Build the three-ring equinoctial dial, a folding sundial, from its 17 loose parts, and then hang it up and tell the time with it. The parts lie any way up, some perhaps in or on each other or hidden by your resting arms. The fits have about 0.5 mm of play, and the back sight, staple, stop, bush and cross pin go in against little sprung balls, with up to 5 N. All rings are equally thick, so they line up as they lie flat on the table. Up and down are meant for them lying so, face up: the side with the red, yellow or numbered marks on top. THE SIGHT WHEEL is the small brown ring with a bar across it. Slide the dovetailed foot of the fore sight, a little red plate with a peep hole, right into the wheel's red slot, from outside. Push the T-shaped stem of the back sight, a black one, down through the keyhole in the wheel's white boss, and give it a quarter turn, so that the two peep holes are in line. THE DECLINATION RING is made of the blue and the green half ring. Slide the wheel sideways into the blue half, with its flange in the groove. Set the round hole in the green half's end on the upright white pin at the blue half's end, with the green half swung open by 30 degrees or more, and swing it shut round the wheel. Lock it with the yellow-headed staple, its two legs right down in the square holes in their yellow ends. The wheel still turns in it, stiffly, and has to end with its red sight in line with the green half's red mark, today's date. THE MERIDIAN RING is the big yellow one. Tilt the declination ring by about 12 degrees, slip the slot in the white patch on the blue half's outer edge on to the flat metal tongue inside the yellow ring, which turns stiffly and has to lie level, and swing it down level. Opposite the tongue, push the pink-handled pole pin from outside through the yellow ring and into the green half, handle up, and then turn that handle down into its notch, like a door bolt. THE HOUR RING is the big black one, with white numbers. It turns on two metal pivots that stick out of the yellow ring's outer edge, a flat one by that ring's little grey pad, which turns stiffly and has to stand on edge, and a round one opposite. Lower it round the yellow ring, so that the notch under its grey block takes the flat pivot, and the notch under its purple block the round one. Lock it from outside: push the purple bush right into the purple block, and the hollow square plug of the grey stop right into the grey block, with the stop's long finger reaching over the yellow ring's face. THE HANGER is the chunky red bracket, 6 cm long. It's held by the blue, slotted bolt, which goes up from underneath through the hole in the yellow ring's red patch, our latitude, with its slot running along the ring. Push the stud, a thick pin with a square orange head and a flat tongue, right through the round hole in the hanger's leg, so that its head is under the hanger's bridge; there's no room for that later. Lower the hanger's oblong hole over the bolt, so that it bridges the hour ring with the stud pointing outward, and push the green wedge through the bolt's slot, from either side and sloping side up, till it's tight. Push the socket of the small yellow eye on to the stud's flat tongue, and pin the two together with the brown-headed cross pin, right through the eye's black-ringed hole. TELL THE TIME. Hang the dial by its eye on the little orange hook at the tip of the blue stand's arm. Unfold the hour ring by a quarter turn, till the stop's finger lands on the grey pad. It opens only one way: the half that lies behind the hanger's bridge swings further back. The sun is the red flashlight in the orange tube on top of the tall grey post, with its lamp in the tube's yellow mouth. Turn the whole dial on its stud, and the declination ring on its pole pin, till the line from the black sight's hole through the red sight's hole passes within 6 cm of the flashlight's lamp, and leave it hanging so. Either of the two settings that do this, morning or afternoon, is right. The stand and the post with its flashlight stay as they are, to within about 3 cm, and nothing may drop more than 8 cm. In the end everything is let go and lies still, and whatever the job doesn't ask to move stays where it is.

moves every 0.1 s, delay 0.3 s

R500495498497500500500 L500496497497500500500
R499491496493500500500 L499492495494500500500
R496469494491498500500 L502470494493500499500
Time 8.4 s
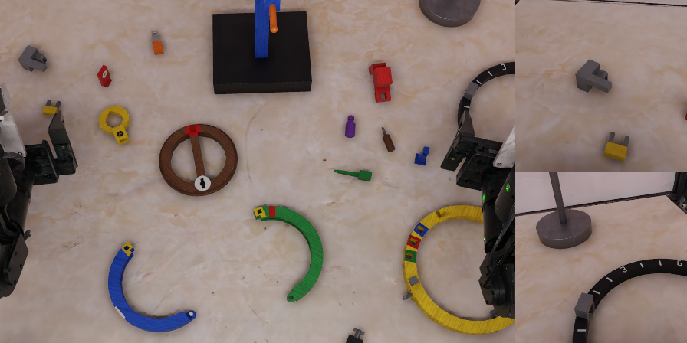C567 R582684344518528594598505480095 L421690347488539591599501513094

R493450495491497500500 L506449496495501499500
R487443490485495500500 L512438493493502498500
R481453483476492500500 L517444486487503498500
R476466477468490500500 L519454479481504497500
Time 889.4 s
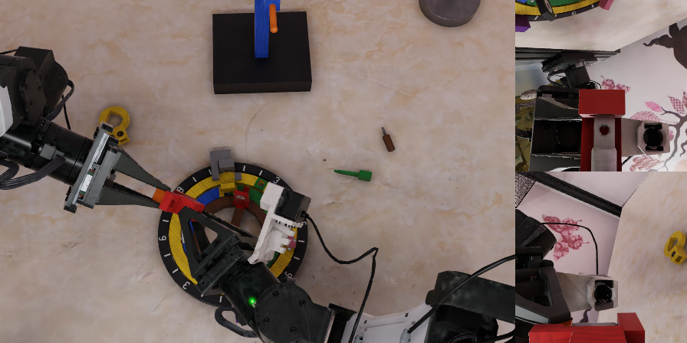C567 R480674308436506577535591522025 L474669311587542474541465584014

L493501502502500503490
L494501502502500503490
R500501502 L494501502503500503490
R501501502 L494501502503500504490
R501501502 L494501502503501504490
R501501502 L494501502503501503490
R501501501 L495501502503501503490
R502502501 L496502501502501503490
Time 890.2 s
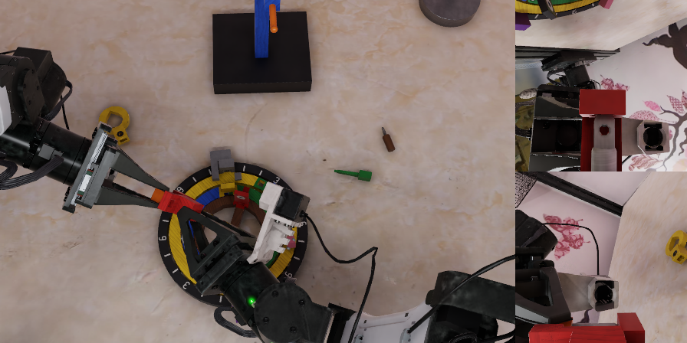C567 R480673308436506577535591523025 L473669311587541474541465584014

R502503500 L497503502502500503490
R503502500 L498502502502500502490
R502502500 L498501503503500501490
R502501500 L499500504503500501490
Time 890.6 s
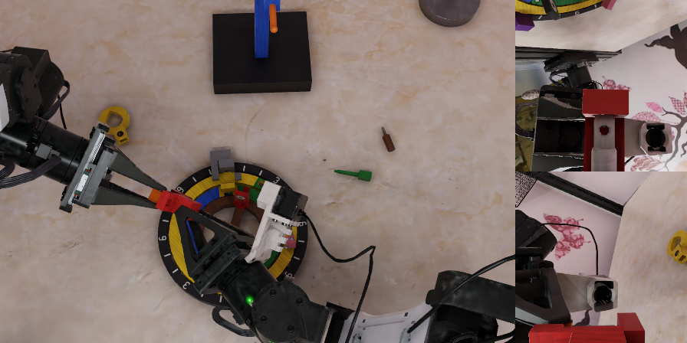C567 R479673308436506577535591523025 L473669311587542474542465584014

R502501500 L499500504503500500490
R502500500 L500500505503500500490
L500500504
L500500504
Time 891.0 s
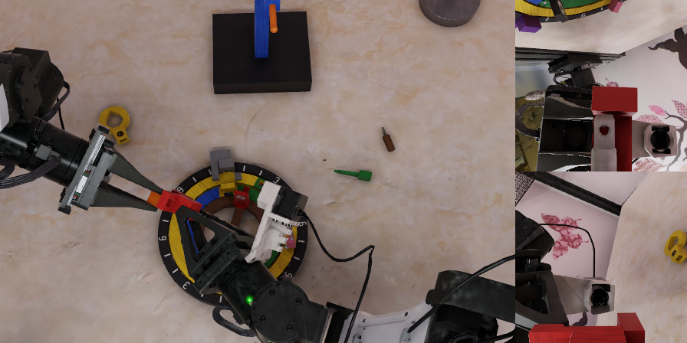C567 R480674308436506577536591522025 L472669310586544473543467584014

L500500503
L500500503
hold
hold
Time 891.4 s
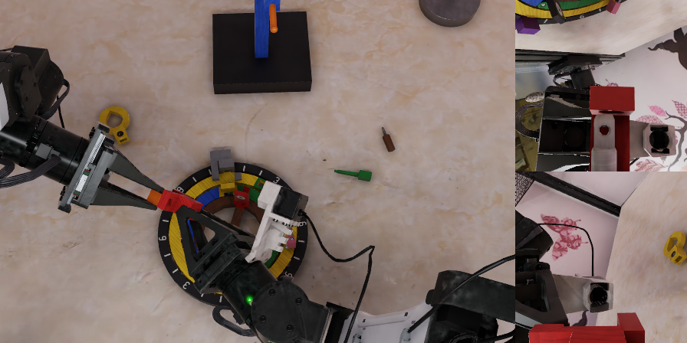C567 R480674308436506577536591522025 L472669311586544474543466583014

hold
hold
hold
hold
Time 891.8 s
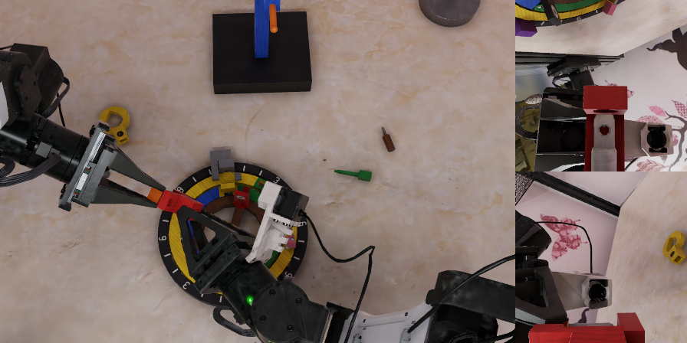C567 R480674308437507577536591522025 L472669311586544474543465583014

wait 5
L501501499
L502502499
L502502500
L501502500
L501501499
L501501498
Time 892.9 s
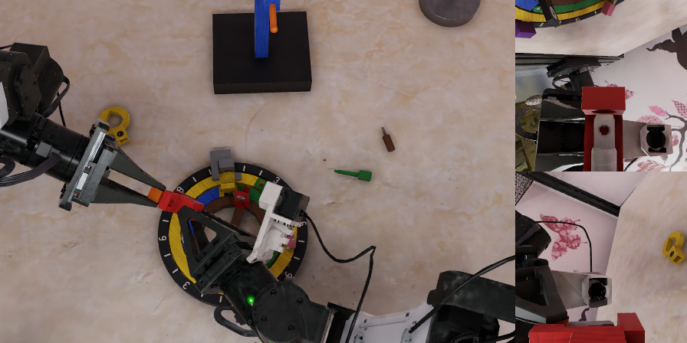C567 R480674308437507577536591522025 L472669312586545475543464583014

L501501498
L501501498
L501501498
L501501498
L501501498
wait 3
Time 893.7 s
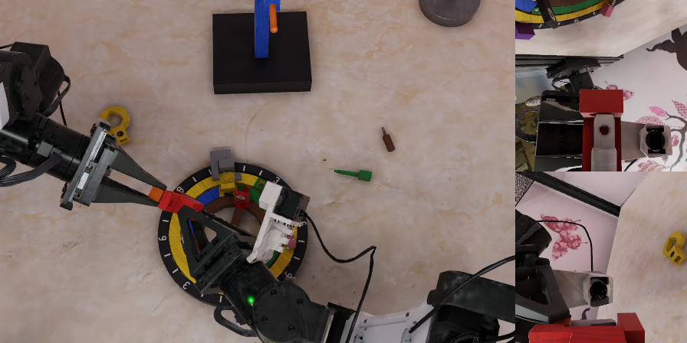C567 R480674308437506577536591522025 L473669312586545475543464582014

hold
hold
hold
hold
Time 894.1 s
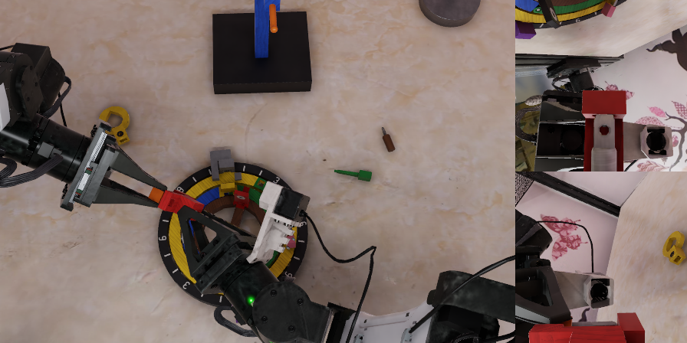C567 R480674308437506577536591522025 L473669311586545474543464583014

L501499500
hold
L502498501
L502498501
L502498501
L501498501
L501498501
L501498501
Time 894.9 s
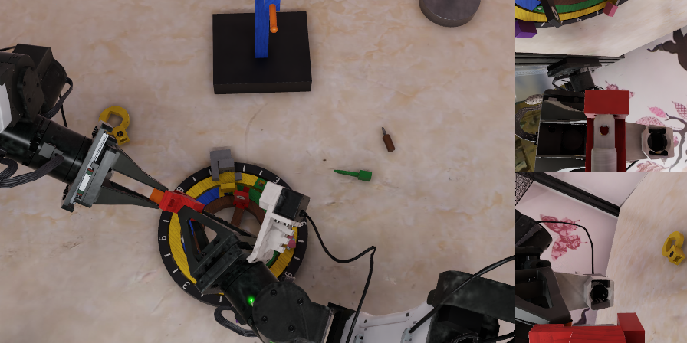C567 R480674308437507577536591522025 L473670311586545474543465583014

L501498501
L501498501
L501498501
L500498501
L500498501
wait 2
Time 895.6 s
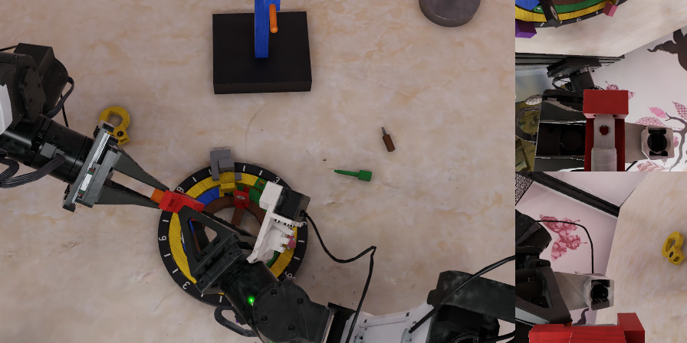C567 R480674308437506577536591522025 L473669311586545474543465583014

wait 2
L500500502
L501501502
L501502502
L501503502
L502504503
L502505503
L502506503
L502507502
L502507502
L501507501
L501507501
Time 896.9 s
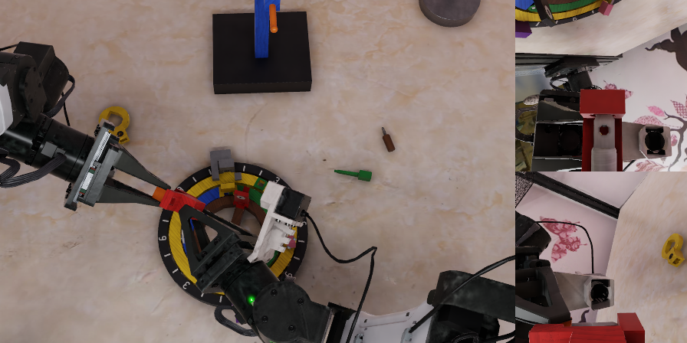C567 R480674309437506578536591522025 L474669312586544475543464583014

L501507500
L501507500
L500507500
L500506500
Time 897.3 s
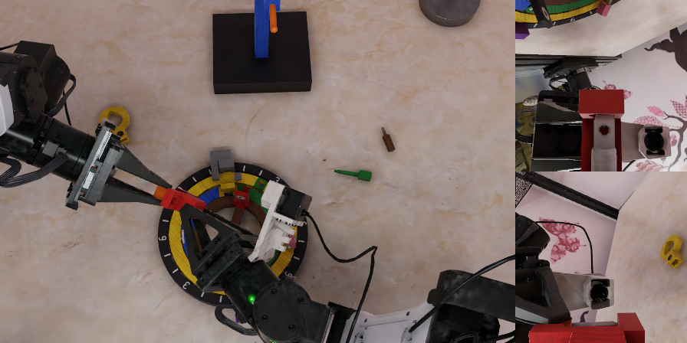C567 R481674309438507578536591522025 L474669312586544475543463583014

L500505500
L500505500
L500505499
R499498499 L500504499
